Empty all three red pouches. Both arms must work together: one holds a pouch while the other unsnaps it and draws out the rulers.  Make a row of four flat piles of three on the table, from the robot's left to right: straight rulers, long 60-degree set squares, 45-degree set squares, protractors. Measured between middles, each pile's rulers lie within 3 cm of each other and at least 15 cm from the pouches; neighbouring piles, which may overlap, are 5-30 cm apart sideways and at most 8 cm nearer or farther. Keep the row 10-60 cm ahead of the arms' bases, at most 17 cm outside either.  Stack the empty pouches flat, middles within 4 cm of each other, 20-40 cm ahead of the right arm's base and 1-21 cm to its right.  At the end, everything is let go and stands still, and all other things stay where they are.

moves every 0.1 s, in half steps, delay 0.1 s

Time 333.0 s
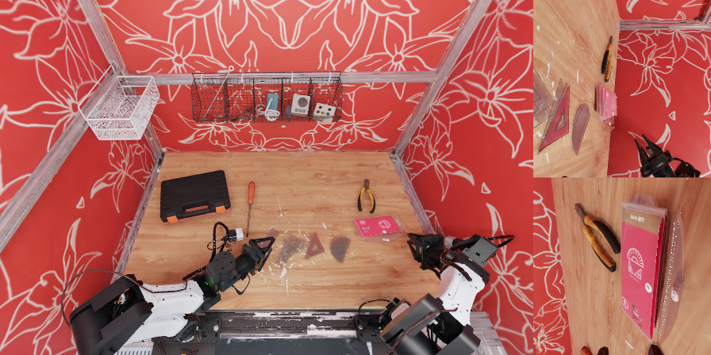C550 R614688341486560579510580441024 L501686336575516564514401508059

hold
hold
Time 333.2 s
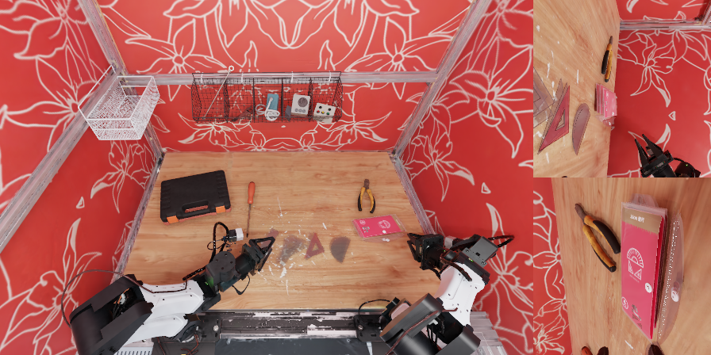C550 R614688341486560579510580441024 L501686336575516564514401508059

done
